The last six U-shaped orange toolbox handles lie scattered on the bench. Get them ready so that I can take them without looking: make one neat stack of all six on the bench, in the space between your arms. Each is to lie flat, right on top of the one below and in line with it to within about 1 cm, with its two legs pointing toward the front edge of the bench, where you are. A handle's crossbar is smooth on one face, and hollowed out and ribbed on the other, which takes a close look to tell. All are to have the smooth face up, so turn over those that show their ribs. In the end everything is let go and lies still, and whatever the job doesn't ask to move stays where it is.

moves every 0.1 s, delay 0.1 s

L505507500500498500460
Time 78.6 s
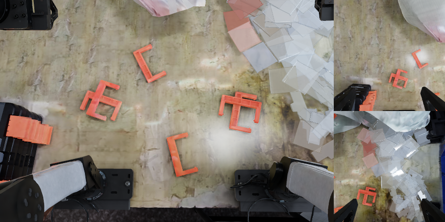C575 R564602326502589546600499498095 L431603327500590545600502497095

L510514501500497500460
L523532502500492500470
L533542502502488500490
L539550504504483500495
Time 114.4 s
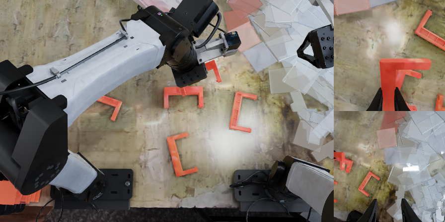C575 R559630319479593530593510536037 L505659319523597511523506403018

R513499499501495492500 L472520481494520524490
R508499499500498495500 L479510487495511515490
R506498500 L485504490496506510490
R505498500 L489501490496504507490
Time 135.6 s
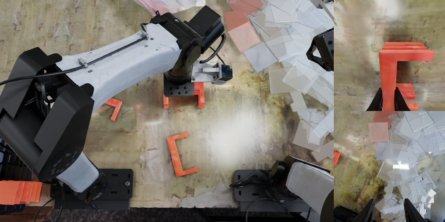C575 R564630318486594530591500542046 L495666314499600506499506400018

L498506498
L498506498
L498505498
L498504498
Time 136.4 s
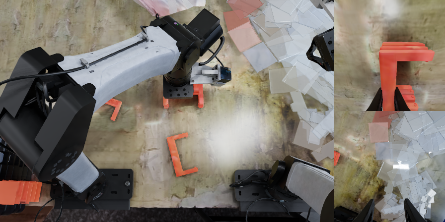C575 R564630318486594530591500542046 L495668314499600506499506400018

hold
hold
L500500500500500499529
L500500500500500499529
L500500500500500499524
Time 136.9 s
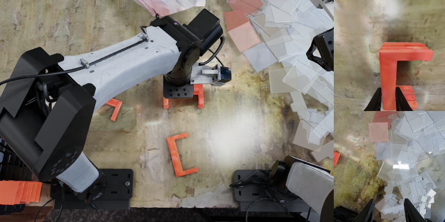C575 R564630318486594530591500542046 L495668314499600506499506400034

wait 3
L501495499
L501491499
L498481499
L495471499500501499500
L479467498499505497500
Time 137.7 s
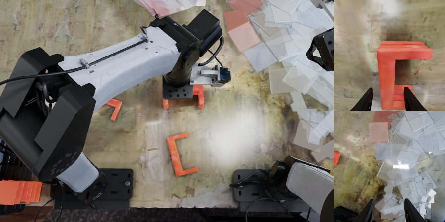C575 R564630318486594530591500542046 L494667313499600505499505400046

L463467498498509495500
L440481494496513494500
L427495487494518494500
L424510483492523494500
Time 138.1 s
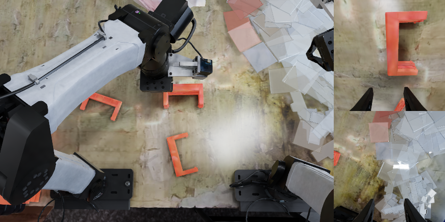C575 R564630318486594530591500542046 L481659315505600506496506400046

L427515485493526492500
L439520487495527491500
L449521489497526490500
L472517494500523491500
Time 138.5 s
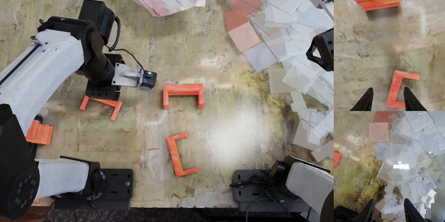C575 R564630318486594530591500542046 L455665311509599496483498401046

L487513499501518493500
L499509500501513495500
L503505499500508496500
L503502498499504497500
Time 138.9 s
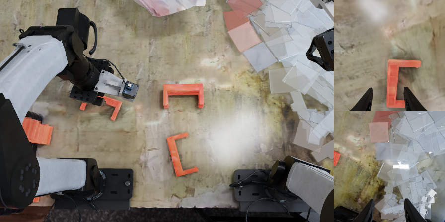C575 R564630318486594530591500542046 L449669310513599496468500405046

L502501498499502497500
L502501497498501498500
L502501497498501498500
L502501497
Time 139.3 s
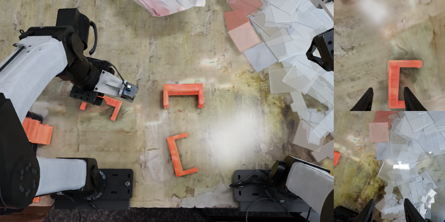C575 R564630318486594530591500542046 L449669310514599496466501406046

L501501497
L500501497
L500500498
L500500498
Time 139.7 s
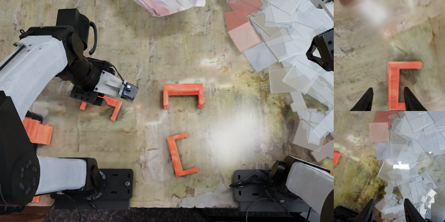C575 R564630318486594530591500542046 L449669310515599495465501406046

L500500498
hold
hold
hold
hold
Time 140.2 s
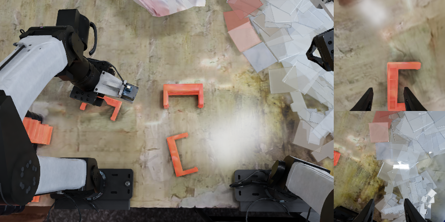C575 R564630318486594530591500542046 L449669310515599495465500406046

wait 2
L500502499
L499505497
L499509496
L499512497
L498511501
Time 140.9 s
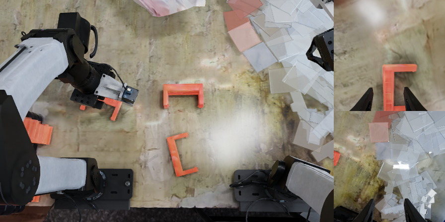C575 R564630318486594530591500542046 L449671308515598492465498406046

L498511504
L498510505503500500500
L499510506503500500500
L499510506503500500500
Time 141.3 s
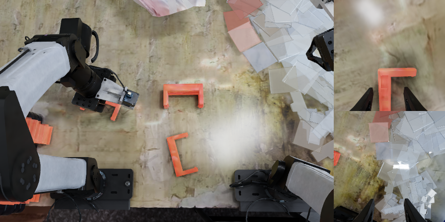C575 R564630318486594530591501542046 L449674307515598492466497406046

L499507506504500500500
L499505506503500500500
L499502506503500500500
L500502506503500500500
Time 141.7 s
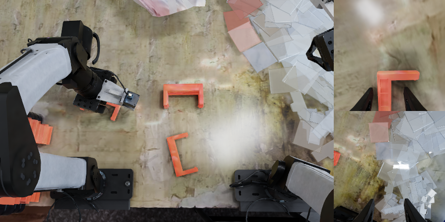C575 R564630318486594530591501542046 L449675307516598492466498406046

L500501505
L500501505
L500501504
L500500502
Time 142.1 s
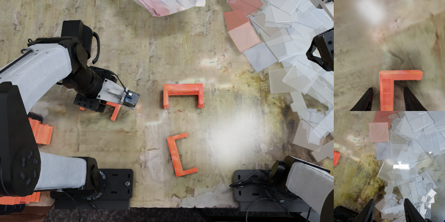C575 R564630318486594530591501542046 L449676308516599493466499406046

L500500501
hold
hold
hold
